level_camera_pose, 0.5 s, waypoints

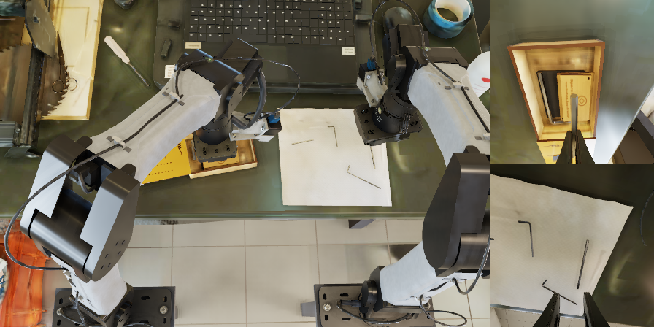R 259 780 309, 0 100 -3, 98 1 22, 25. L -37 774 285, -3 100 -1, 17 -1 -99, 5. Camera 823, 3 95 31, 100 -3 0
R565695327500600497598501522025 L491694321497600499517499401005

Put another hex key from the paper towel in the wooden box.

R567698327500600499599500512025 L493696320499600498518499402000
